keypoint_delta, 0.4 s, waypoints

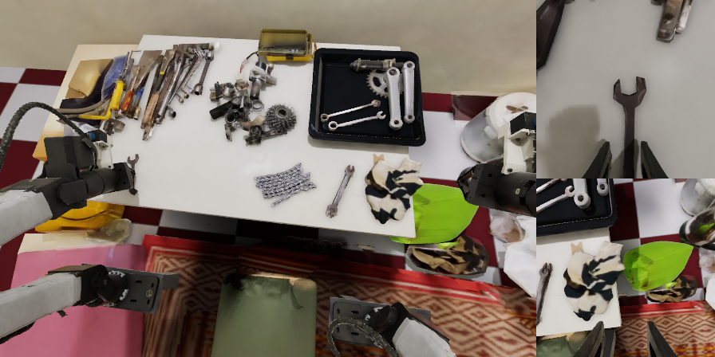R 348 444 135, 10 90 42, 97 0 -24, 38. L -415 592 224, -9 88 47, 98 0 19, 28. Camera 618, -6 94 32, 100 6 0

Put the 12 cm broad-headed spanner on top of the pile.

R500500500495500501504500499 L500515505499498502507499506
